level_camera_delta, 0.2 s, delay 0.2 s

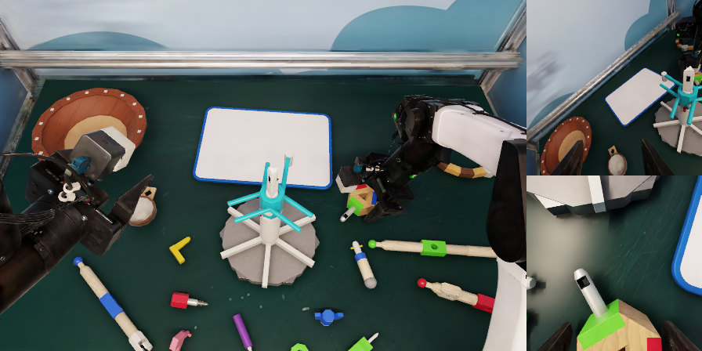R 207 681 384, -47 87 -12, -26 -1 97, 77. L -162 382 257, 41 30 86, 77 40 -50, 55. Camera 703, 1 84 54, 100 -1 0

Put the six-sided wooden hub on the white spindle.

R500503501499500500501 L500500500500500500499
